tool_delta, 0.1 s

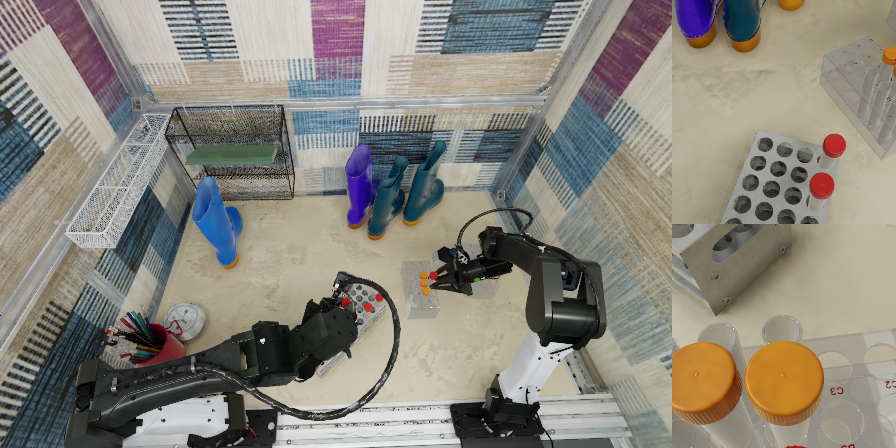R 261 796 433, -81 58 3, 9 7 99, 23. L 10 626 289, 39 52 76, 88 2 -48, 20. Camera 887, -1 78 63, 100 1 0

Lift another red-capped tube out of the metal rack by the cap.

R519497467501500500499 L531491501476502513496
